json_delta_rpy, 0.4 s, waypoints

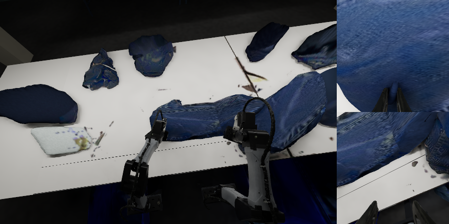R 288 -299 259, 32 -8 -94, -46 -88 -9, 49. L 427 70 36, 42 -16 -89, -42 -91 -3, 15. Camera 119 14 967, 45 -1 -89, -13 -99 -6

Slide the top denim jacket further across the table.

{"right": {"position": {"x": 0.1, "y": 0.3, "z": -0.3}, "rotation": {"roll": 0.0, "pitch": 0.0, "yaw": -0.1}, "grip": 0.53}, "left": {"position": {"x": 12.7, "y": 22.1, "z": 19.6}, "rotation": {"roll": -0.9, "pitch": 1.2, "yaw": -7.9}, "grip": 0.00}}
